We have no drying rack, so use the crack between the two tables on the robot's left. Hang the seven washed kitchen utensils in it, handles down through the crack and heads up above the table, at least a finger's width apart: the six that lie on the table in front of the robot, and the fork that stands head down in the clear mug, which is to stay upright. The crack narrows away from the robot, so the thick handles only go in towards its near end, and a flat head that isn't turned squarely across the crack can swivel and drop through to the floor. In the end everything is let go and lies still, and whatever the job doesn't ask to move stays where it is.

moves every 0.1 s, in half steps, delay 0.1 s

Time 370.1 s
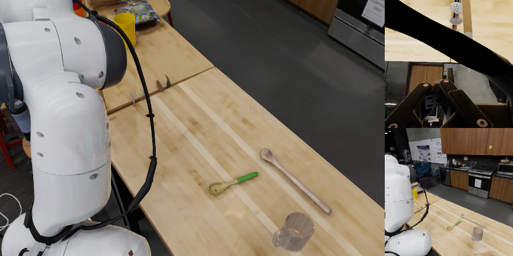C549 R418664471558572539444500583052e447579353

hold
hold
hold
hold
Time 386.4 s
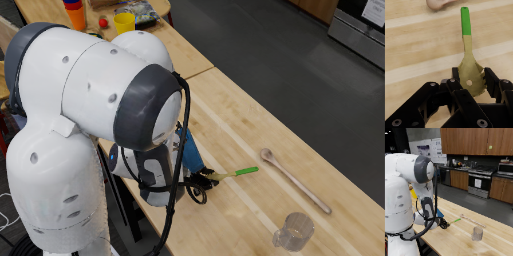C549 R514713390575563520524502403039e464568326

R427390553497548497490
R417396562496558499490
R412398565494568500490
R401414570491576505490
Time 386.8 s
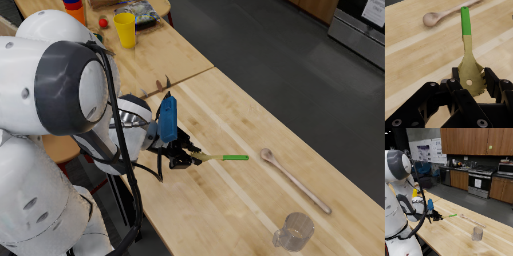C549 R502695398580560498494506400039e449566324

R393436572489582513490
R387470574494586533490
R386498576502592545490
R390518577511594557490
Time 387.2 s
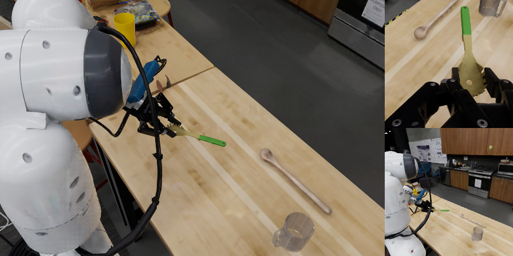C549 R484682409571565472456510411039e456569332

R393524578518594559490
R393524578528592557490
R391518579534590551490
R389514581541588543490
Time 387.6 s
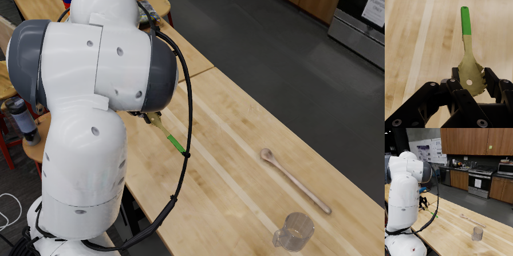C549 R467684421535585461419506441039e468574341

R392510583547588537490
R398510581551586530490
R405508577555586520490
R411510569556586510490
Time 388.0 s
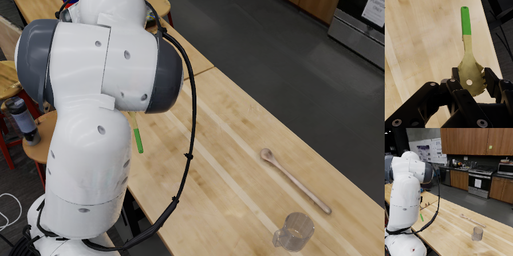C549 R447685436505598479402501483039e467574341

R413512563556586501490
R416512556552582494490
R417514553551580488490
R432512549545574482490
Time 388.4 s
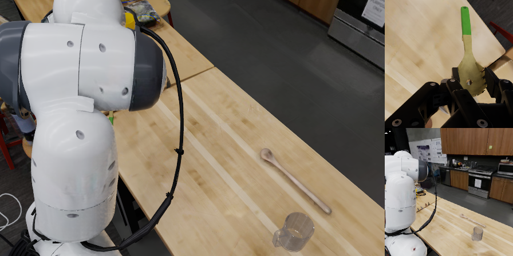C549 R431686447502600508403499526039e461571338

R462512535531552485490
R463512539529550484490
R467510546528554480490
R476512544523544484490
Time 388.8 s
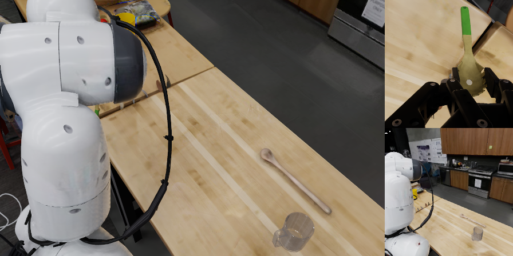C549 R421685453515596525415500552039e455572340

R462512550523550479490
R459518556522556473490
R454524568523562469490
R460544560516552473490
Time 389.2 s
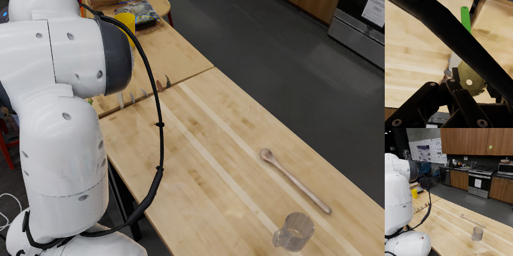C549 R412682458533588534431497573039e450575346

R475562554509540479490
R503570543500524485490
R523566533495514491490
R531552525494508493490
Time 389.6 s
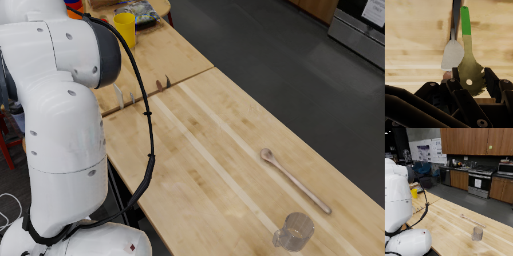C549 R405687463543583534443496582039e445580355

R534538518492506494490
R528528513492504492490
R527526509492502492490
R527528507492502492490
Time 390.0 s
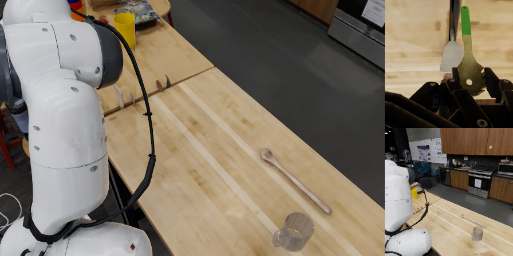C549 R406688464543583534444495583039e445582357

R526530505492502492490
R522528506492502494490
R514522507495500495490
R508512506
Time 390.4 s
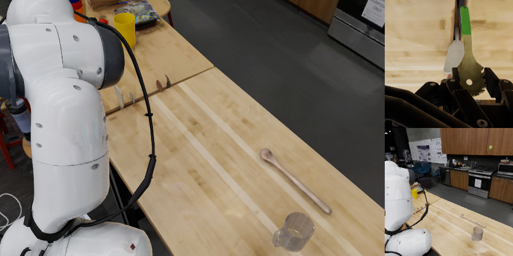C549 R409691464546583531445499584039e445584359

R503502503
R500494500
R499490498
R499492496
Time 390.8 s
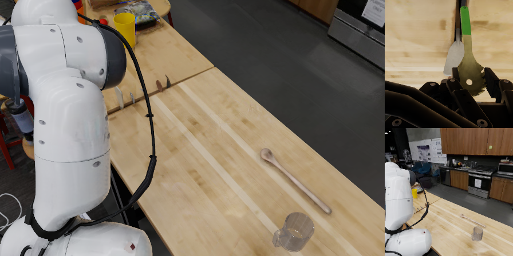C549 R409692466547583531445500584039e445585361

R500494494
R500494494
R500494494
R500496494
R500496494
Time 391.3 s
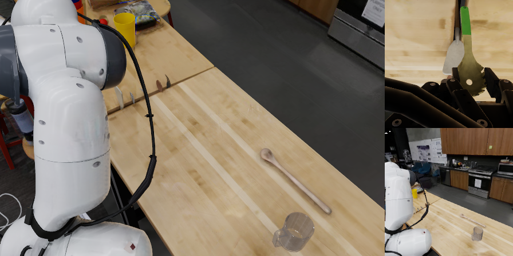C549 R409692466547583531445500583039e445585361

R500498494
R500500494
R500502494
R501502496
